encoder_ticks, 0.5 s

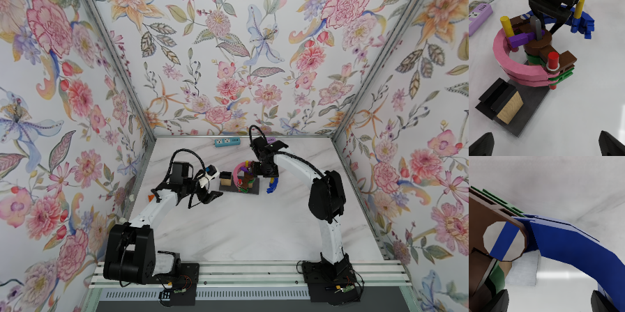R joints 32 122 109 -67 7 32, 395 -81 101, 21 -2 -98, -1 -100 2, 67. L joints -7 78 47 -19 46 40, 309 143 153, 35 -77 -53, -91 -42 1, 86. Camera -128 70 892, 63 -1 -77, -1 -100 0
2412,3439,3286,1287,2128,2413,67,1963,2939,2579,1835,2573,2499,86

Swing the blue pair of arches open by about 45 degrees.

2412,3427,3281,1295,2130,2415,70,1963,2939,2579,1835,2573,2499,86
